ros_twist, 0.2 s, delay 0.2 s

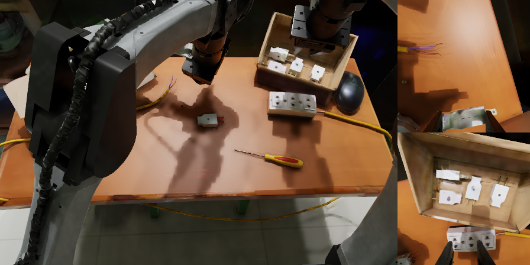R 438 -238 133, 26 -4 -97, -25 -97 -3, 27. L 442 -32 66, 29 2 -96, 86 -45 25, 47. Camera 28 3 564, 46 -3 -89, -4 -100 1

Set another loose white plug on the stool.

right_twist: {linear: {x: 0.000, y: 0.000, z: 0.000}, angular: {x: 0.00, y: 0.00, z: 0.00}}
right_gripper: {position: 0.027}
left_twist: {linear: {x: 0.002, y: -0.002, z: 0.003}, angular: {x: 0.01, y: 0.00, z: -0.01}}
left_gripper: {position: 0.074}
